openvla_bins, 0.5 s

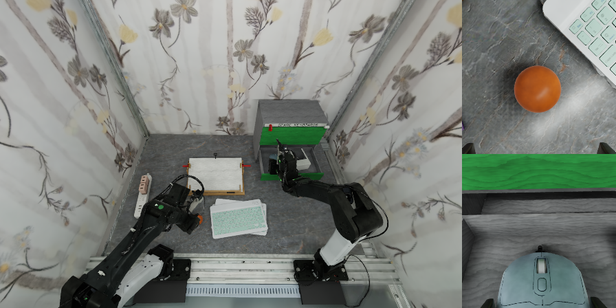R 230 33 946, -3 -39 92, 100 0 3, 61. L -171 267 776, 19 40 90, 79 48 -38, 80. Camera 878, 2 -63 -78

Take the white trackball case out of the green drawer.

128 128 128 129 128 128 222 128 128 128 128 128 128 216
